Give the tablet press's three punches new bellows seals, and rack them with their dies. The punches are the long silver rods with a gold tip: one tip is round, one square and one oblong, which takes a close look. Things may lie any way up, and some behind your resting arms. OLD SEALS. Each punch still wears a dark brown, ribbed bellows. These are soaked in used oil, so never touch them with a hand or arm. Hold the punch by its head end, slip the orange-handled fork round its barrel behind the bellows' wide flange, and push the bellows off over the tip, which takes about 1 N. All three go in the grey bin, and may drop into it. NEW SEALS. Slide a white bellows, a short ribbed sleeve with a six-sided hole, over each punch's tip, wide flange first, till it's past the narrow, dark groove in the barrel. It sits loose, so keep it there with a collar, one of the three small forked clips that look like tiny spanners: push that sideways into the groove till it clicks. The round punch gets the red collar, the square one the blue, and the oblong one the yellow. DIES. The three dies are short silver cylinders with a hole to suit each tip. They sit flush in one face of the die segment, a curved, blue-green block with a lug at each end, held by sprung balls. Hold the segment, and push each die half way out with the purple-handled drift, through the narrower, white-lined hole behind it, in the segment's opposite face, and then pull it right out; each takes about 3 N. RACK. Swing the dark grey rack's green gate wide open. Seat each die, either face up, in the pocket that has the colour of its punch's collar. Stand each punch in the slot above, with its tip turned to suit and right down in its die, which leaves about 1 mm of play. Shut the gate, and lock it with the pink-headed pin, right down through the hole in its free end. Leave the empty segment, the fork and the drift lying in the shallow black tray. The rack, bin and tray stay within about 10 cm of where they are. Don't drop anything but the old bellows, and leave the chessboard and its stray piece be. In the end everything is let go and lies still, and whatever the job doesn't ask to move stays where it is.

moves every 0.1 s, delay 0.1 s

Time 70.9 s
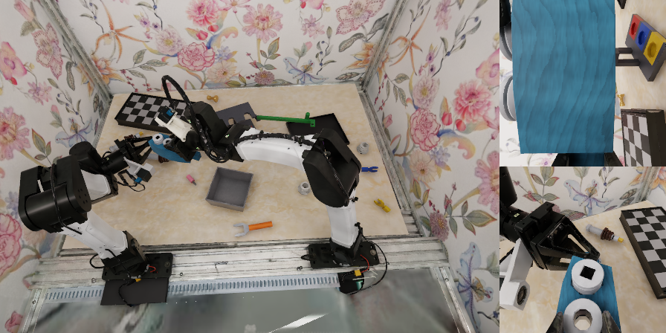C558 R434655368416544530536505593029 L418666378576505564496600496024

R497506501
R499506500 L502499498
R500505499 L503499498
R500503499 L503499498
L503499498
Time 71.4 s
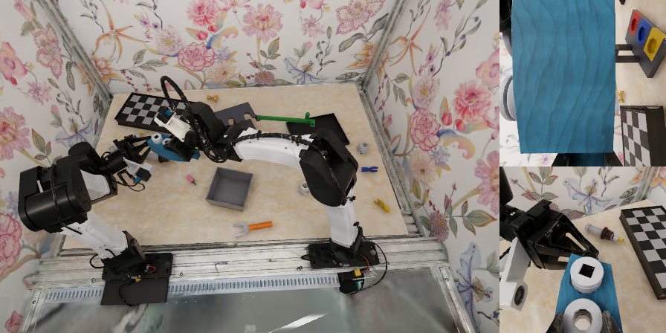C558 R434656369416545531537505593029 L417666378575506565496600496024

L503499498
L503499498
R500502499 L503499498
L503499498
L503499498
L503499498
L502499498
L502499498
L502499498
L502499498
L502499498
R499492501502500502490 L502500498
R497483503504500505490 L502501498
R497476504505500507490 L502502498
R496469504506500508490 L502503498
R496465505507500509490 L502504498500501500490
R497462506507500510490 L502504498
R497459506508500511490 L502504498
R498456506508500511490 L502505498
R498455506508500511490 L502504498
R499454505508501511490 L502504498
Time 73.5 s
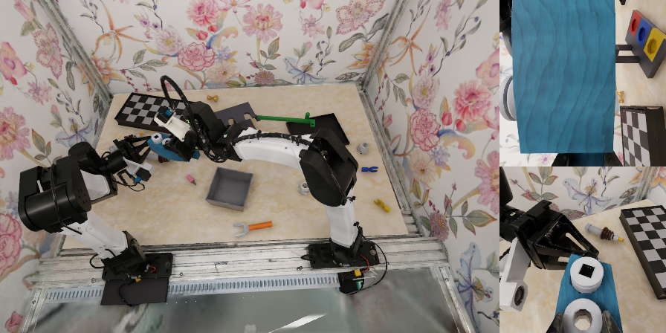C558 R434656369416545531537505593029 L417666378575506565497600496024

R501458505507501509490 L502503498
R502462504506501507490 L502502498
R502464503505501507490 L502501498
R503466503505500506490 L502500498
R502466503505500507490 L501500498
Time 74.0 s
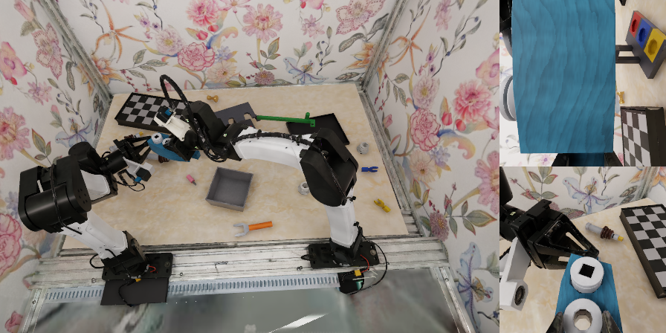C558 R434656369417546530537506593029 L417666378576505565497600496024

R502466503505500507490
R502466504506501507490
R502465504506501507490
R502465504506501507490
R502465504506500508490
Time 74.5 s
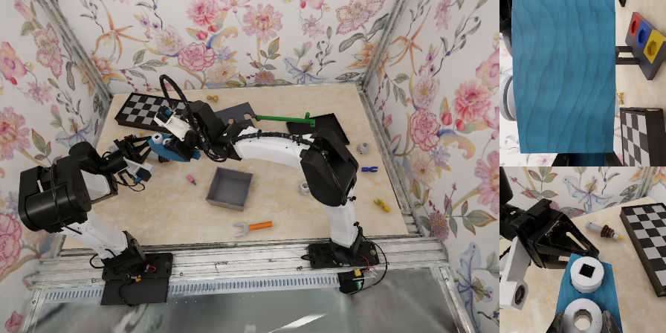C558 R434656369417547530537506593029 L417666378576506565497600495024

R501466504506500508490
R500468503506500508490 L499502500
R499471504505501507490 L499504501
R498473505505501507490 L498504501
R498476505505501506490 L498504502
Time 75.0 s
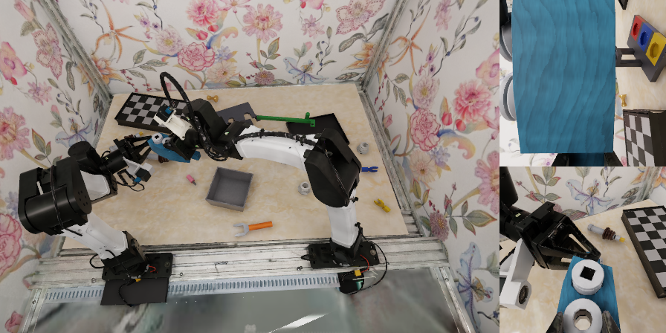C558 R435653368416545529536506593029 L418664377577505564496600497024

R498481505504501505490 L498504502
R498486505503501504490 L497504502
R501505501 L494504506499495499490
R503525497496500494490 L491504508499493499490
R503534496494500491490 L491503508498493499490
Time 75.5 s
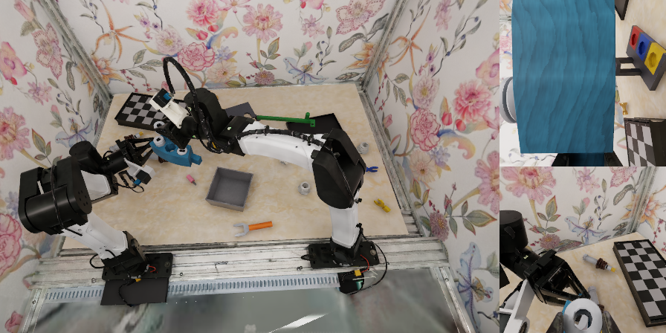C558 R433639370411530534536502593029 L420665375580505560496600498024

R503534496494500491490 L492501507499494499490
R503533496494499491490 L494499506499495500490
R502528496495499493490 L495499504500497500490
R500521497496499495490 L497499502
R499514499497499497490 L498499501
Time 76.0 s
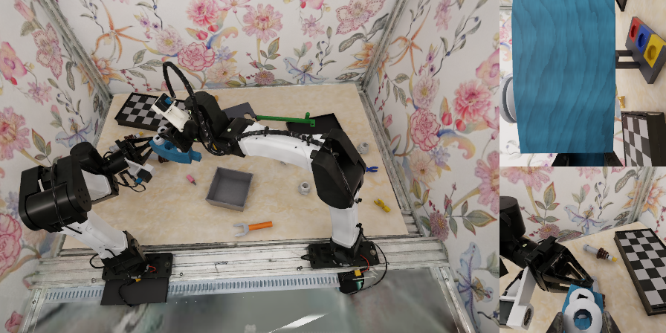C558 R434643370413536533537503593029 L418666377577505563496600497024

R498508500
R498504500
R499499500
R499496500
R499496500
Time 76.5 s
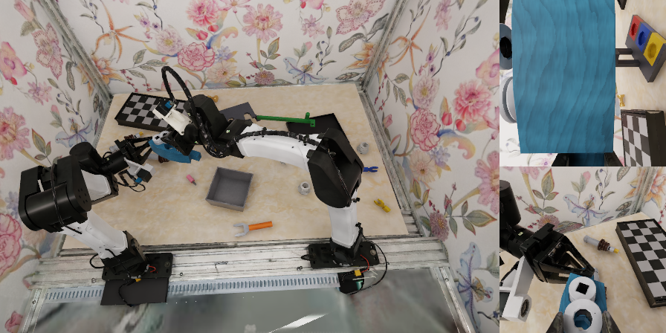C558 R434648370414540532537504593029 L418666377577505564496600496024

R499496500
R499496500
R499496500
R499496500
R499496500
R499496500
R516482504503507504490
R533468507505513508490
R557474519504524509490
R574476532505532511490
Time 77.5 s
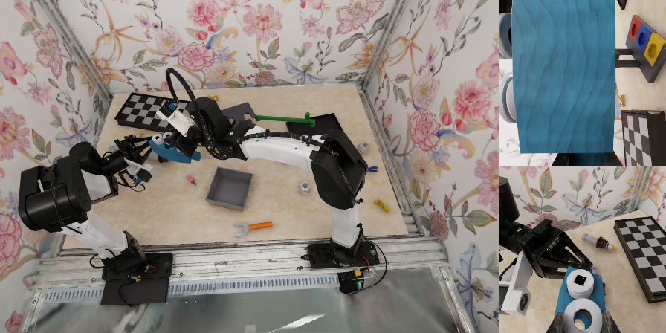C558 R438649370415540536540504591029 L418665377577505564496600496024

R578492542504537510490
R576512545502539507490
R570531543499538505490
R567539541498537503490
R567539540499537503490
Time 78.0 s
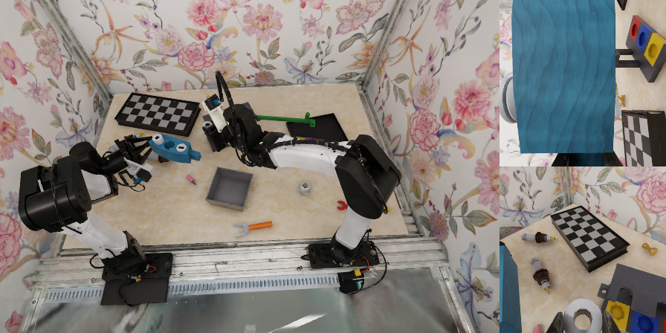C558 R466656384435537567573506568029 L418665377577505564496600497024

R567538541501538503490
R565547539500537501490
R564556535498535499490
R554555534497530497490
R543551533498525497490
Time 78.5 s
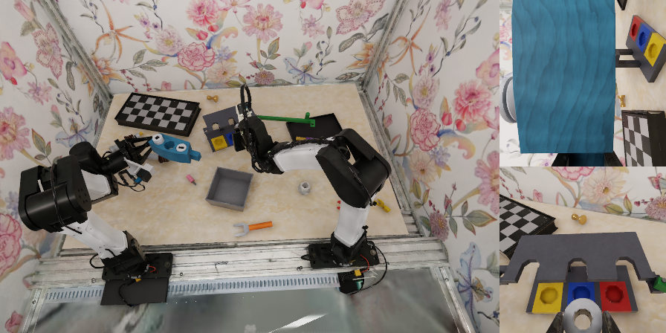C558 R488677399468542585594506532029 L418665377577505564496600497024

R523536534499518498490
R506522536501512500490
R496509536504508501490
R494508534504507501490
R498514526502506500490
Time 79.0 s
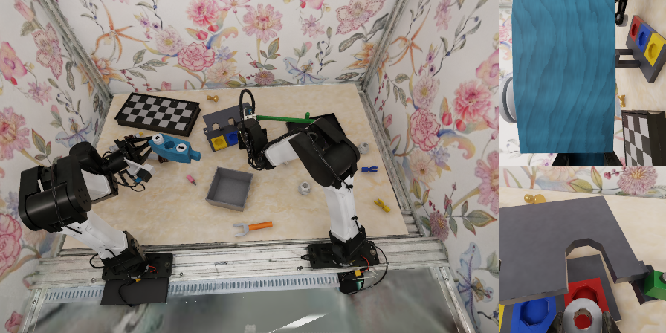C558 R493693411483546587598503517029 L418665377577505564496600497024

R501518521500506499490
R504511512500505499490
R505503507501505499490
R505498504501505499490
R505497504502504499490
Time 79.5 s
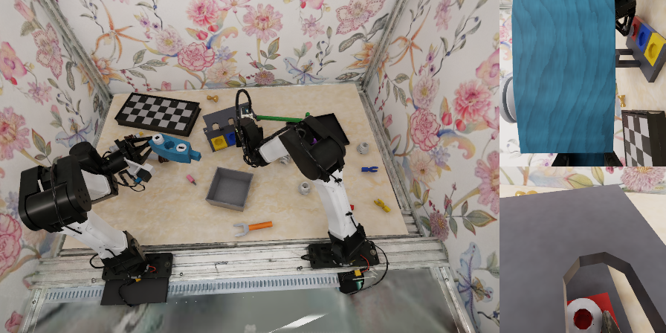C558 R491698417485546587599503515029 L418665377577505564496600497024

R505498503501504499490
R506499502501504499490
R505500502501504499490
R504500501
R502501500
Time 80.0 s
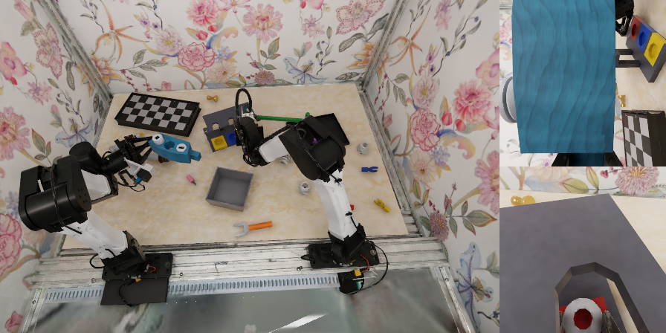C558 R492697418488545589599502512029 L418665377577505564496600497024

hold
hold
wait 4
R498503499
R497505497499499500490
R498506497
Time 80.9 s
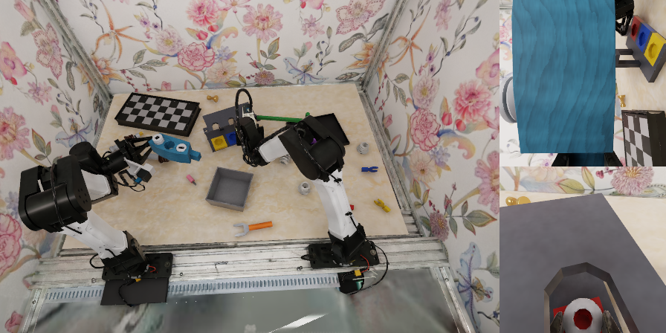C558 R492698418490545589599502511029 L418665377577505564496600497024

R499506497499499499490
R498504497
R498503497
R498502497
R498502497
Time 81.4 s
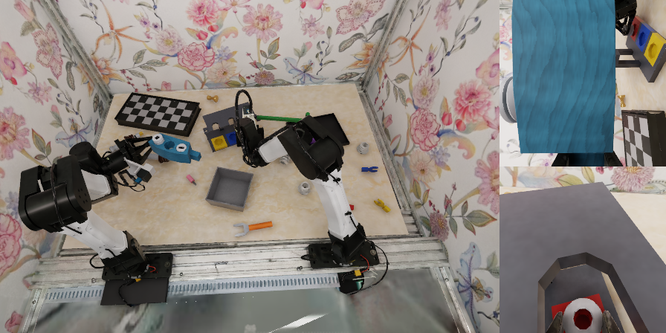C558 R493699418490546588599501511029 L418665377577505564496600497024

R498502497
R498502497
R499502498
R500502498
R500502499
R501502499
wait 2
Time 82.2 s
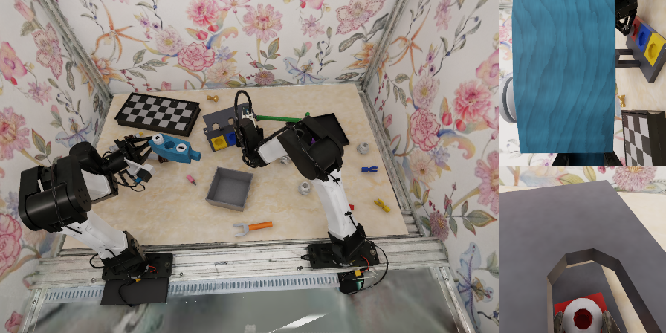C558 R492699417490546588599501511029 L418665377577505564496600497024

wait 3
R502500501500501500490
R505501502
R505501502
R504501502
R502500501
R502500502
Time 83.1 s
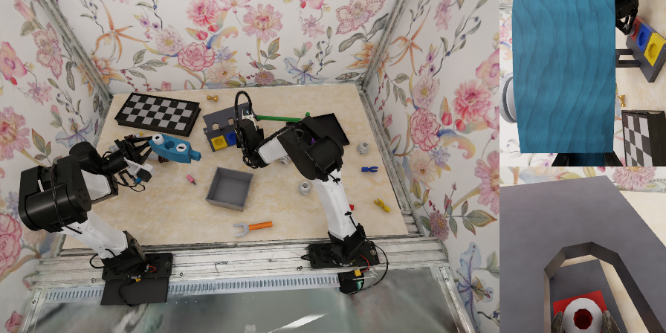C558 R492700417490546588599501511029 L418665377577505564496600497024

R502500502
R502500502
R502500502
R502499501
R502499501
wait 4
R498502500
R497506499499500499490
R496509499
R495511499498499499490
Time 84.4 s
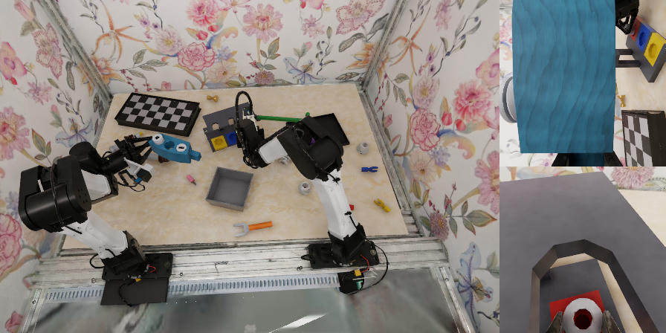C558 R493700417490546588599501511029 L418665377577505564496600497024

R497509499
R498509499
R498505499
R497503499
R497503499
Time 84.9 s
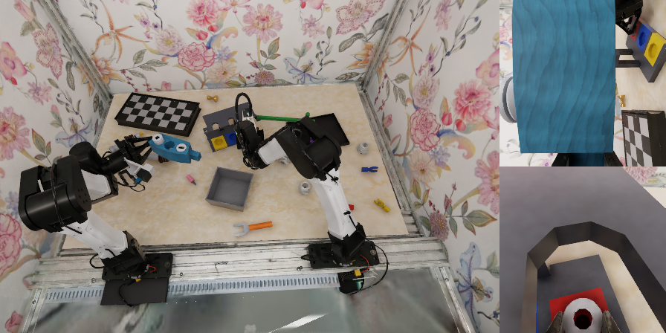C558 R493702417490547588599501511029 L418665377577505564496600497024

R497503499
R499503499
R499503499
R499503499
R499503499
R500503499
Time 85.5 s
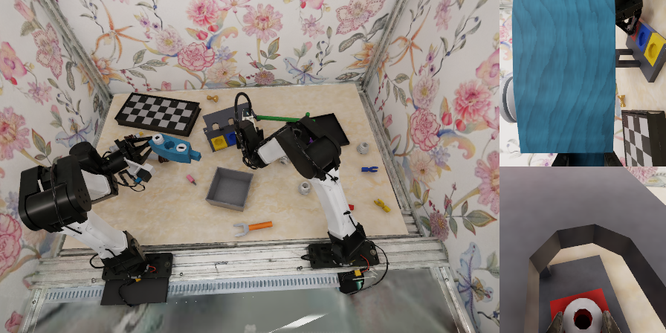C558 R492702417490547588599500511029 L418665377577505564496600497024

R500503499
R500503499
R500503499
R500503499
R500502499
R500502499499500500514
R500503499499500500513
R500502499500500500512
R499497500
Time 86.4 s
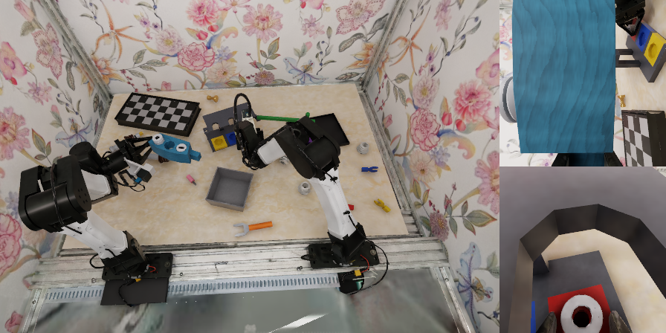C558 R493704417491548587599499511041 L418665377577505564496600497024

R499485496502499502500
R499474491504499503500
R500464482504497503500
R500454475505496504500
R496444467505493505500
R492440461505489505500
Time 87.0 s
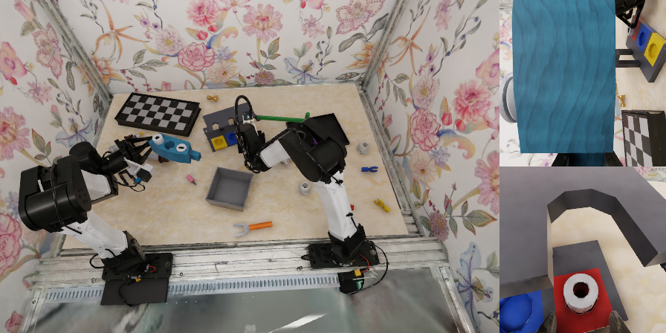C558 R494702412490549586599498513041 L418665377577505564496600497024

R481433462506484506500
R471426467507481507500
R463422471508478507500
R459422470507476506500
R452428466505471504500
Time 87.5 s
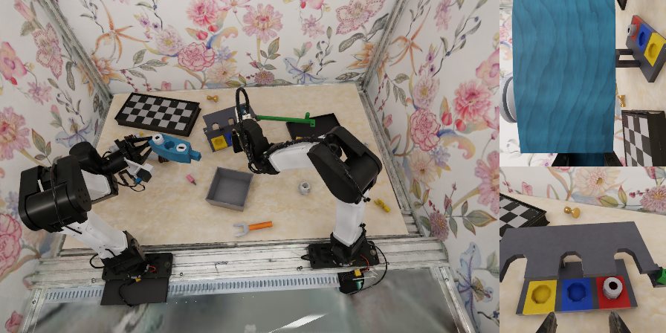C558 R485676397468542585594505534041 L418665377577505564496600497024

R445431463504467502500
R438443457502463500500
R434455451500461497500
R432463448499460496500
R431468447499459496500
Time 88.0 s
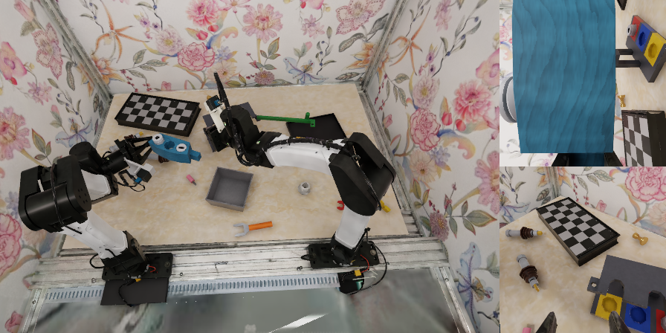C558 R462656383436541565573505568041 L418665377577505564496600497024

R432471457501464498500
R434475465502469499500
R446491480501479499500
R457504491500486498500
R477508497499492498500
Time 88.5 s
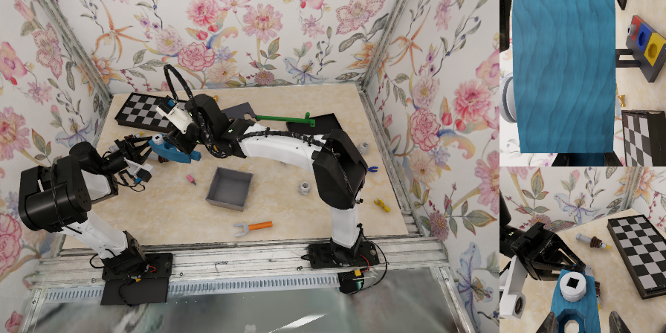C558 R435648370417542536542504591041 L418665377577505564496600497024

R490503499500496499500
R498492498501497502500
R499482498503498504500
R499481499503498504500
R499481499503498504500
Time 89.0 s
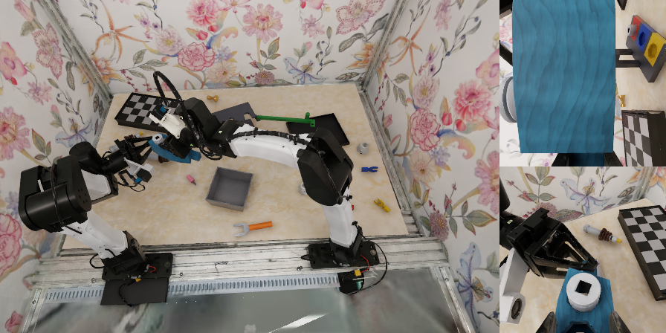C558 R432654370418547532538505592041 L418665377577505564496600497024

R499481499503499504500
R499482500503499504500
R500484500502500504500
R500485500502500504500
R501487501502500503500
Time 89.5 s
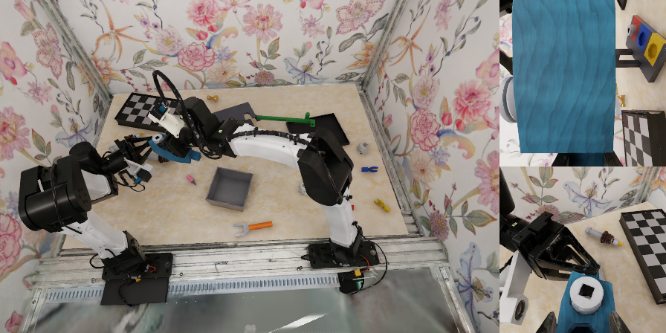C558 R431653370417546531537505593041 L418665377577505564496600497024

R501489501
R501494501
hold
R500503500
R500503500
